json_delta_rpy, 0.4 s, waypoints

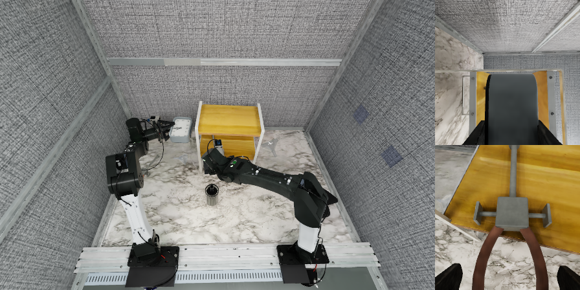R 357 42 180, 74 12 -66, 15 -99 0, 91. L 532 265 237, 45 -89 -2, 0 -2 100, 46. Camera -135 58 882, 65 -2 -76, -1 -100 1

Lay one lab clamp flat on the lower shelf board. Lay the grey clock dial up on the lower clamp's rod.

{"right": {"position": {"x": -30.0, "y": -25.6, "z": 28.8}, "rotation": {"roll": -1.3, "pitch": 0.1, "yaw": 1.7}, "grip": 1.00}, "left": {"position": {"x": -10.3, "y": -40.2, "z": 2.4}, "rotation": {"roll": 0.0, "pitch": -0.1, "yaw": 0.1}, "grip": 0.00}}
